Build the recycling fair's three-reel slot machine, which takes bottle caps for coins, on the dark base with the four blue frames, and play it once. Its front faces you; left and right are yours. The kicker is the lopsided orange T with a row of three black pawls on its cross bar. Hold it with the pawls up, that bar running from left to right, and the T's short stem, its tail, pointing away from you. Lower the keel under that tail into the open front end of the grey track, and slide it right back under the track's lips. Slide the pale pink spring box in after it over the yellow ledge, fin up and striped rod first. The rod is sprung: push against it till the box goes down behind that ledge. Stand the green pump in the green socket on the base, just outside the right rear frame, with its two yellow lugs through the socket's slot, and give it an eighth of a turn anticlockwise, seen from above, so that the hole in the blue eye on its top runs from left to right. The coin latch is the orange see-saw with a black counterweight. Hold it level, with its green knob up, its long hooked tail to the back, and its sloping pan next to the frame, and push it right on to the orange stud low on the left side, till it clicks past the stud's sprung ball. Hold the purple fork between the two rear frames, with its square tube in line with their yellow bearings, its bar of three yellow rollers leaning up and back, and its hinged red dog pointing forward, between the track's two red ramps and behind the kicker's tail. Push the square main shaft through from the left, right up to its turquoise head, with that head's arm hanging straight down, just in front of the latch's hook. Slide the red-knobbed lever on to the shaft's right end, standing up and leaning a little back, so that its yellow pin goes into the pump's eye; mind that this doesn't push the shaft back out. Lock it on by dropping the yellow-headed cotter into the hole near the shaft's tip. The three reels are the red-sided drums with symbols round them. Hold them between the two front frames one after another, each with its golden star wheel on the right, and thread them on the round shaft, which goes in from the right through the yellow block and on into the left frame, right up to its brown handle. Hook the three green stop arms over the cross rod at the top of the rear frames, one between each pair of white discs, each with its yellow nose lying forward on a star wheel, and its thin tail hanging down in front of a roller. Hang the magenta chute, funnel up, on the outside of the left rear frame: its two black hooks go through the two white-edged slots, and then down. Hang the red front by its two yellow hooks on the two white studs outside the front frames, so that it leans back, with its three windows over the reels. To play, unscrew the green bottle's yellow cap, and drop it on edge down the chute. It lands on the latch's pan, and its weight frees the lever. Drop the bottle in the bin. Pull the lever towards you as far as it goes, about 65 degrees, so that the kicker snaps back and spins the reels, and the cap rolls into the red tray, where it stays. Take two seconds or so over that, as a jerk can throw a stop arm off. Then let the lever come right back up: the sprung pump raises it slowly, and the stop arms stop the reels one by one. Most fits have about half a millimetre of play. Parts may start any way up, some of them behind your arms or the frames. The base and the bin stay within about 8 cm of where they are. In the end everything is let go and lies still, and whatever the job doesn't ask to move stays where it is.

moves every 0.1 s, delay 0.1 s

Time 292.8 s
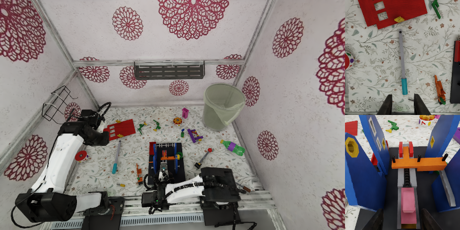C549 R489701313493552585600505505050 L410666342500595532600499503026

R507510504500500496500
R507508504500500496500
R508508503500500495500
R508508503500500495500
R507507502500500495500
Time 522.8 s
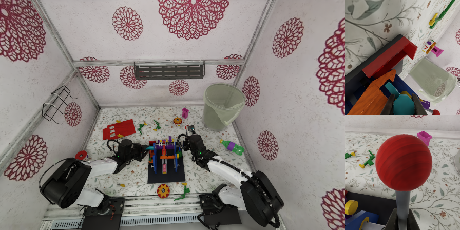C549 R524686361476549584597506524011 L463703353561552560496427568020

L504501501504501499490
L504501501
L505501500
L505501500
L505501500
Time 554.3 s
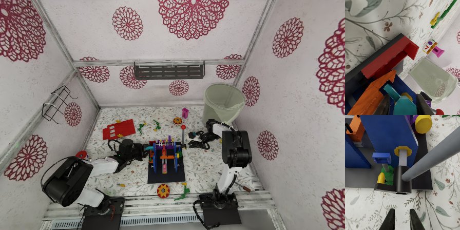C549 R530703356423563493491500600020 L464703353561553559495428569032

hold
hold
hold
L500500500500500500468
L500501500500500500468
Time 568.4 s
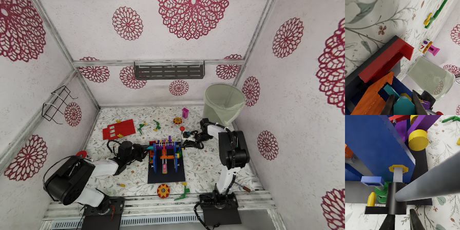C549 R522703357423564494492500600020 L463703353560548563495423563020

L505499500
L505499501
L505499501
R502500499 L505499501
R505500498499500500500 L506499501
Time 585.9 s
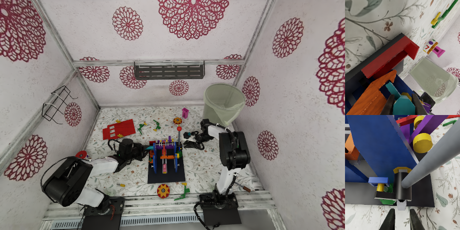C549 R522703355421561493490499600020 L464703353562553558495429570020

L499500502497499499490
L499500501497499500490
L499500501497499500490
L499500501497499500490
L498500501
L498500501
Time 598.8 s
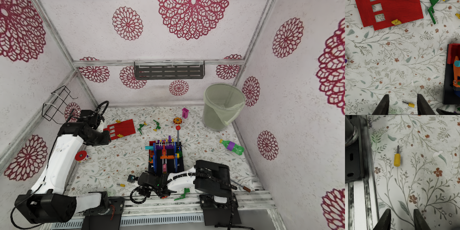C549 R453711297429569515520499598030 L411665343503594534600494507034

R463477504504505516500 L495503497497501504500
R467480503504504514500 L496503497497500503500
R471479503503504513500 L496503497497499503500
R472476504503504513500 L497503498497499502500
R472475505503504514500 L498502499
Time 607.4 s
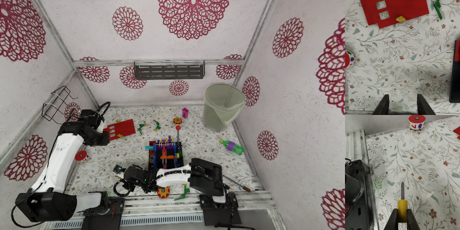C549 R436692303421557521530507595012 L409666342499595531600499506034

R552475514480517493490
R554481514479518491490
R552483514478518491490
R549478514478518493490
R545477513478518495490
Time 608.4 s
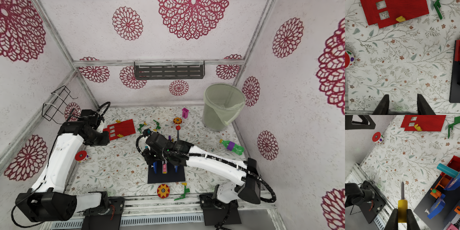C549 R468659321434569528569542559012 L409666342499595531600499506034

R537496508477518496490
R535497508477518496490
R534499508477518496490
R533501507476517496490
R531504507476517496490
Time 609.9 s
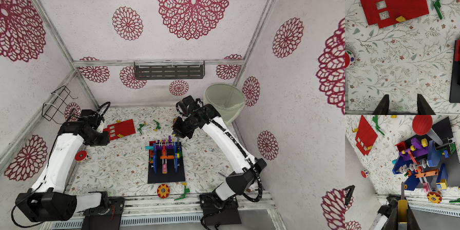C549 R504647342451586515578551462012 L409666342499595531600499506034

R520526505473517498490
R518529505474517499490
R516532506474517499490
R514536506474517499490
R513541506472518499490
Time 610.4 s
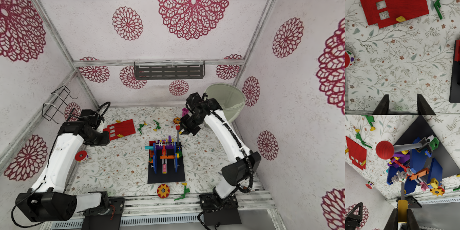C549 R512652348454588507565539434012 L409666342499595531600499506034

R512549505471518500490
R511554503471518500490
R509557503472518500490
R505554505475517500490
R501543503481512500490
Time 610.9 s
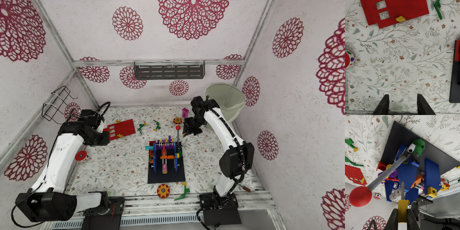C549 R518666353455589495546519413012 L409666342499595531600499506034

R500539501483510501490
R500536498484508501490
R500533496485507500490
R500534495485505500490
R499532494486505500490
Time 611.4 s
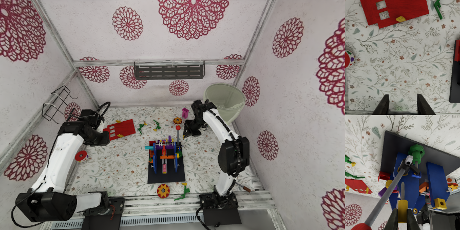C549 R518674356453588492535510407012 L409666342499595531600499506034

R499528493487503500490
R498527491488502500490
R497526490489501500490
R496527489489500499490
R495526489489500499490
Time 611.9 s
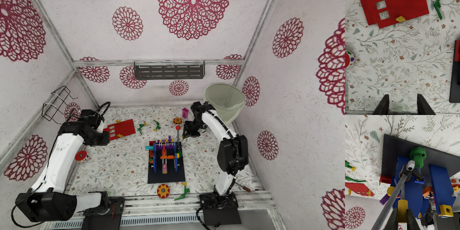C549 R518678357452588492532508406012 L409666342499595531600499506034

R494526488490500499490
R494527488489499499490
R495525487489499499490
R496521488490499499490
R497520487490499499490
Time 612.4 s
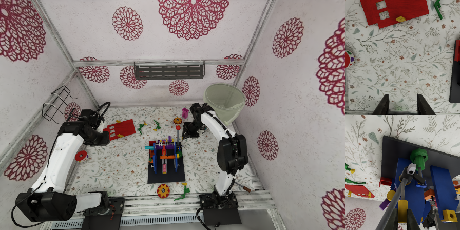C549 R517681358452588492531508405012 L409666342499595531600499506034

R497520486489499499490
R498520485489499499490
R498519485489499499490
R498517487490499499490
R499510491493499499490
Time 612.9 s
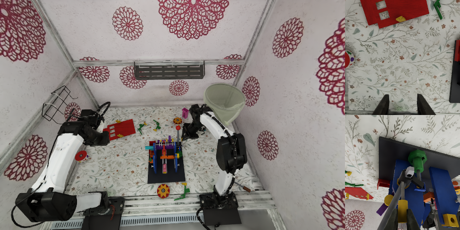C549 R516685356453587487531503405012 L409666342499595531600499506034

R500503493496500500490
R501500495
R501499497
R501498499
R501498500
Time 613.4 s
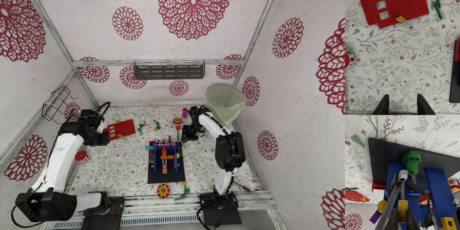C549 R516686355453587483532499405012 L409666342499595531600499506034

R501498500
R500498501
R500498501
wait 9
R500499501502500499490
R500500502503499497490
R500500502503499497490
R500502502503499497490
R501502503502500498490
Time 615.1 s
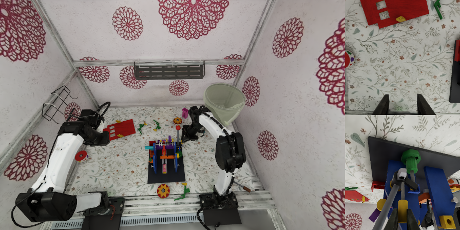C549 R516686354454587484532499405012 L409666342499595531600499506034

R502502503502500498490
R502503503502500498490
R502503502
R501502501
hold
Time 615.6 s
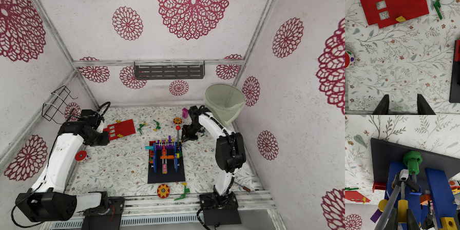C549 R516686355455588486532501405012 L409666342499595531600499506034

hold
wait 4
R500500499500500498490
R499501499500500496490
R499501499500500497490
hold
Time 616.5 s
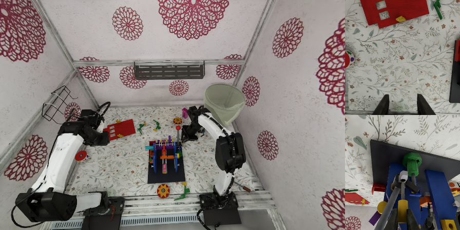C549 R516687354457589486532500405012 L409666342499595531600499506034

R502499501
R502499501
R502499501
hold
R502500501500500500508
R502500501
R502501501499500501500
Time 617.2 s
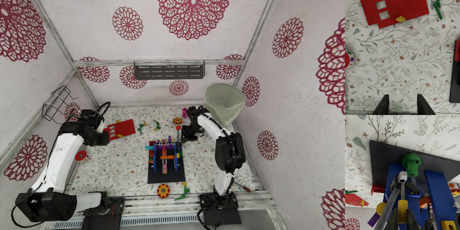C549 R516687354458590486532500405012 L409666342499595531600499506034

R502503501499500502500
R502504501499500503500
R502505501499500504500
R500507500499500504500
R499507500499499504500
R498508500499499503500
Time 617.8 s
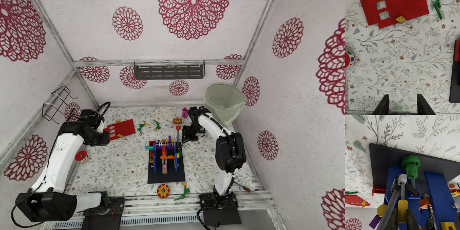C549 R517687355457589486531500405012 L409666342499595531600499506034

R497510500499499503500
R498513500499499503500
R500500500500500500500
hold
hold
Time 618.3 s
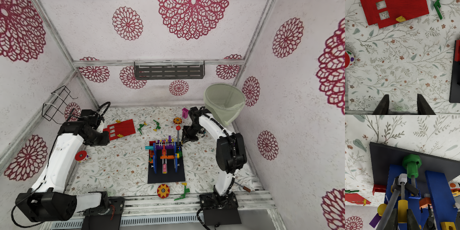C549 R517687355455588487530501405012 L409666342499595531600499506034

hold
R500499501499500501500
R499497501
R498495501498498502500
R497494501498498503500
R497497500498498503500
R497502499497498503500
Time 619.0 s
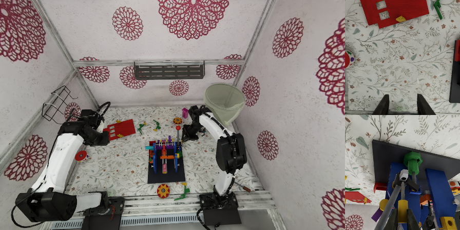C549 R517685355455589487531502405012 L409666342499595531600499506034

R497503498497499503500
R497503499497499503500
R497503500497499503500
R497503500497499503500
R497503500498499503500
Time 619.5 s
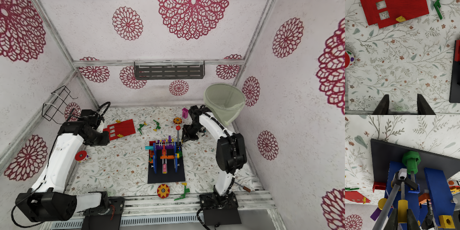C549 R517685355455588485531500405012 L409666342499595531600499506034

R498502501
hold
hold
hold
hold
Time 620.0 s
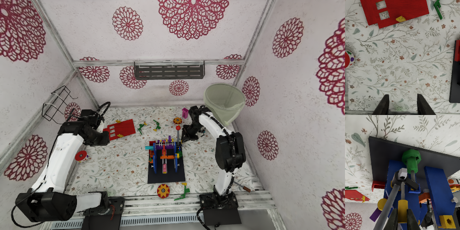C549 R516685355453587484532500405012 L409666342499595531600499506034

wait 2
R500502500
R499503500501500499500
R500504501
R500505501
R500505500
R500505500
R501505499
R501505499
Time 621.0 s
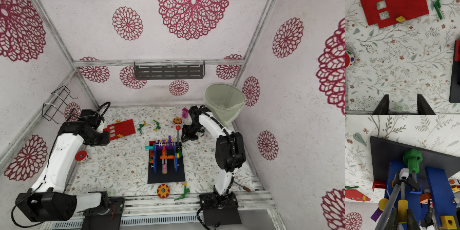C549 R516686355453587485532501405012 L409666342499595531600499506034

R501505499
R501505498
R501504498
R501502499
hold
hold
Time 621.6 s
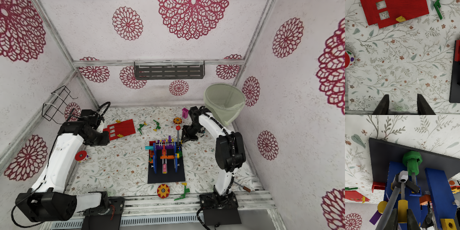C549 R516687355453587484532500405012 L409666342499595531600499506034

hold
hold
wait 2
R499500499
R498500499
R499502499
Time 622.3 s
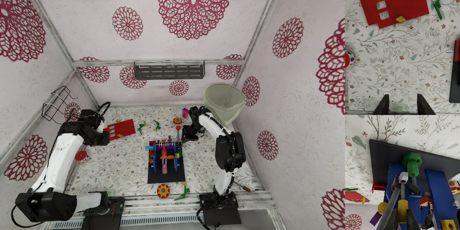C549 R516687355454587484532500405012 L409666342499595531600499506034

R500502501
R500503501500500502500
R500503501
R499504500
R498504500
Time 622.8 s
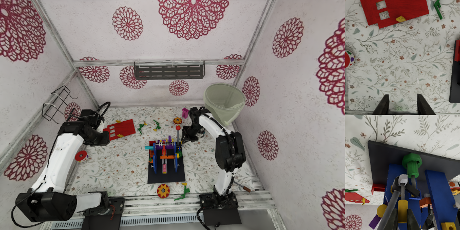C549 R516688355453587484532500405012 L409666342499595531600499506034

R499505500
R499506500
R499507500
R499508500
R499507500
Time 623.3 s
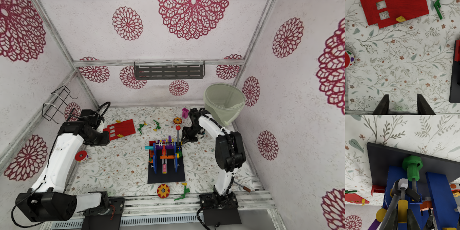C549 R516690355453587485532500405013 L409666342499595531600499506034

R498507500
R497508499
R497508499
R498506500
R499503500
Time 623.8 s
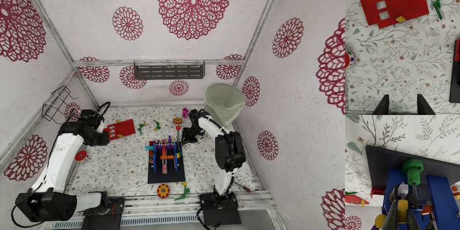C549 R516693355453587485532501405013 L409666342499595531600499506034

R499502500
R499502500
R499502500
R499502500
R498502500
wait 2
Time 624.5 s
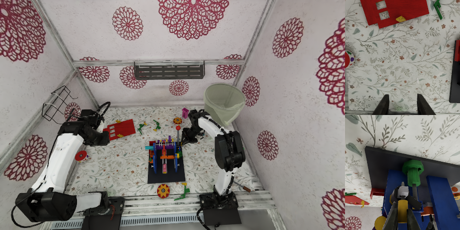C549 R516693355453587485532500405013 L409666342499595531600499506034

hold
hold
R499500500499499501515
R499500500500499501515
R499499500500499501509
R500497500
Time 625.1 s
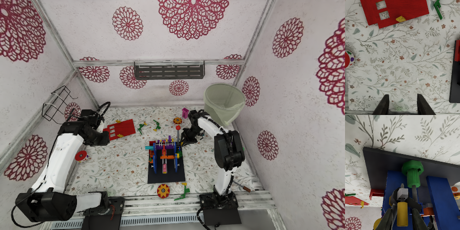C549 R516694355452586483532499405026 L409666342499595531600499506034

R500497500
R500497500
R500497500
R500497500
R500497500
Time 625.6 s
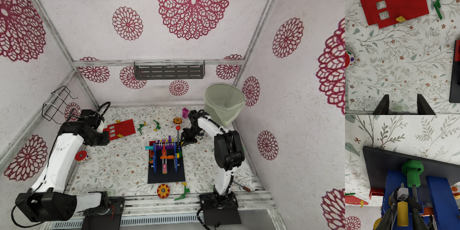C549 R516694355452586483532500405026 L409666342499595531600499506034

R500497500
R500497500
R500497500
R500497500
R500497500
R500497500
R500498501
R500498501
R500498501
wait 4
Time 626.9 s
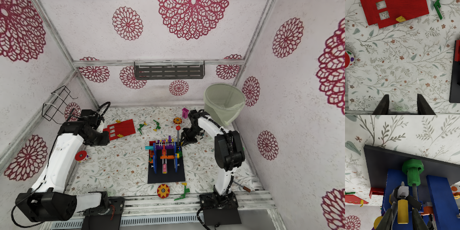C549 R516693355452586484533500405026 L409666342499595531600499506034

hold
R502497501
R504494501
R509486502
R513480503
R518473502
R520469499500498499500
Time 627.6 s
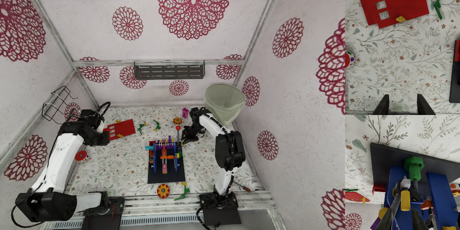C549 R518688357452586485532502405026 L409666342499595531600499506034

R518475490502491497514
R516481484504485496514
R514489478506481495521
R513493478508479494514
R511495479510478494521
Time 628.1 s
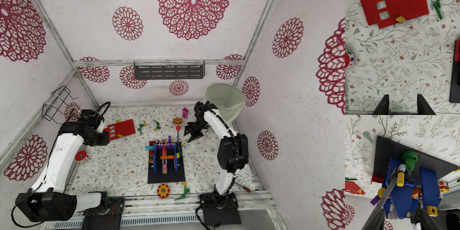C549 R522678354453587485544508410049 L409666342499595531600499506034

R510497478511477493514
R508502475510476493521
R506506473510475492515
R504509474510475492521
R502509475511475492514
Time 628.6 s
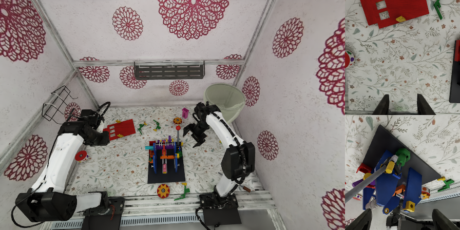C549 R524673345461591488569520430087 L409666342499595531600499506034

R500511476512475493508
R499512477513475493500
R497513479514476493500
R495513481514476494500
R494514483514477494500
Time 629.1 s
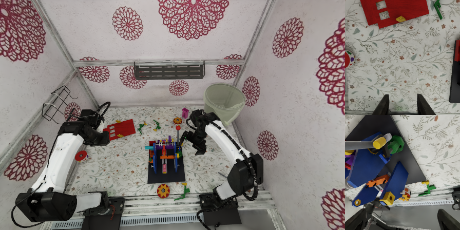C549 R523674333468594490586525456094 L409666342499595531600499506034

R494515484514478494500
R493516485514479494500
R492516486514479494500
R491515487514480494500
R490516487515480495500
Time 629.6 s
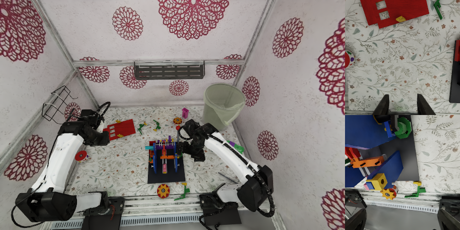C549 R519677320474596496596526491094 L409666342499595531600499506034

R489517486515480495500
R488517485515480495500
R484518485516480495500
R482519484516480495500
R479521483517481496500
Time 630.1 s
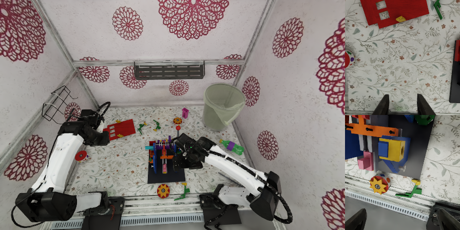C549 R515680309476597502595523521094 L409666342499595531600499506034

R477522484517482497500
R474523484517483497500
R472523485517485498500
R477518494514491499500
R476521495514492499500
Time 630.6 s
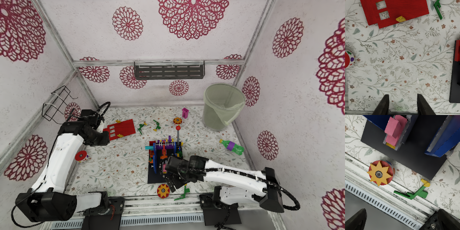C549 R508687296477597510583514554094 L409666342499595531600499506034

R474523492514492499500
R476523492513492499500
R476522492512493500500
R475520495512495501500
R477520495511496501500
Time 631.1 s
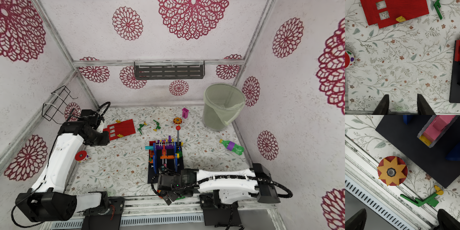C549 R500693288476596517572506569094 L409666342499595531600499506034

R479519495510496501500
R483522505508500501500
R486524510507502501500
R489525513506503501500
R491523512505503501500
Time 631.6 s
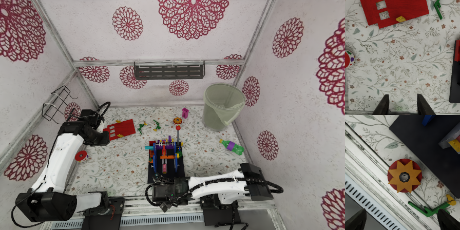C549 R495699284476595519568502574094 L409666342499595531600499506034

R491520512505503502500
R492518513505503502500
R494518512505502501500
R494518512505502501500
R494518512505502500500
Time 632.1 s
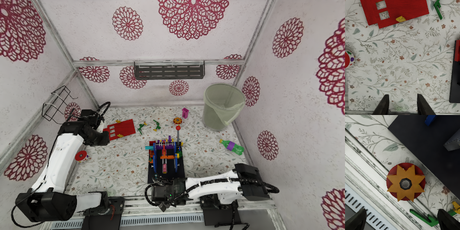C549 R494703285475595519568503573094 L409666342499595531600499506034

R495517512505502500500
R496514511505502500500
R498512510505502500500
R499510510505502500500
R499510510505502500500
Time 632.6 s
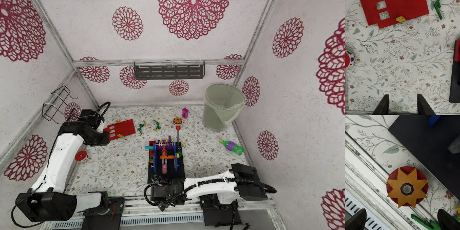C549 R493705286474595520568503573094 L409666342499595531600499506034

R500510510505502499500
R500510510505502499500
R500509508504502499500
R499505506
R498501503
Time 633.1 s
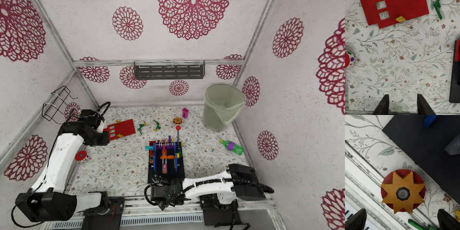C549 R493707288476594523569500572094 L409666342499595531600499506034

R499500502
hold
hold
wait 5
R500505500
R498510502
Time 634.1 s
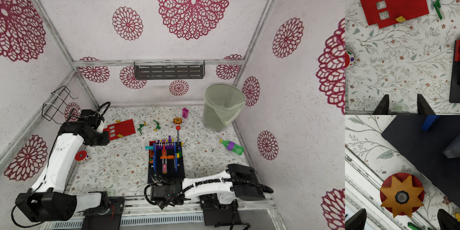C549 R492708288475594524569500572094 L409666342499595531600499506034

R496516503
R493518504500499502500
R491516503500499503500
R491509502500499504500
R489505502500499504500
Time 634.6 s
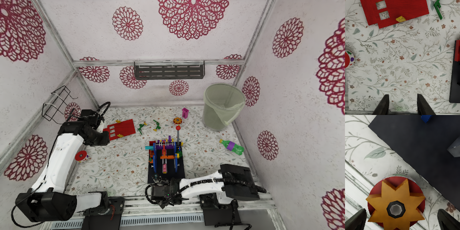C549 R493715290478594525570498571094 L409666342499595531600499506034

R490504501500499503500
R492506501
R494507501
R494507502
R494507502
